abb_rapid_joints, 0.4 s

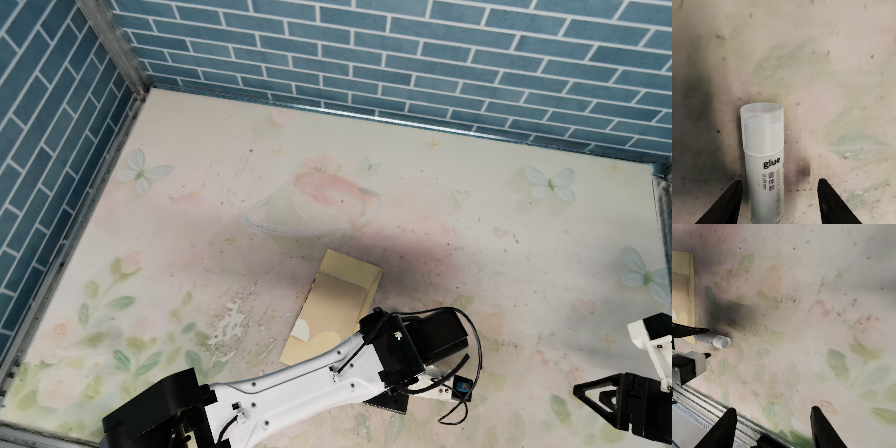R joints -25 85 67 -74 -31 -24, 256 -327 144, 18 49 -85, 3 -87 -49, 50. L joints -55 125 96 -55 7 37, 233 -68 26, -5 -15 -99, -100 5 4, 55. Camera 159 6 763, 41 8 -91, 19 -98 0
T_ROB_R: MoveAbsJ [-24.7,85.4,67.4,-74.4,-31.1,-24.2], vmax, fine, tool0;
T_ROB_R: g_MoveTo 49.7;
T_ROB_L: MoveAbsJ [-54.7,125.2,95.9,-54.9,7.4,37.2], vmax, fine, tool0;
T_ROB_L: g_MoveTo 55.0;

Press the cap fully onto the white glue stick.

T_ROB_R: g_MoveTo 50.2;
T_ROB_L: MoveAbsJ [-53.3,119.2,103.4,-66.3,7.7,39.1], vmax, fine, tool0;
T_ROB_L: g_MoveTo 55.5;
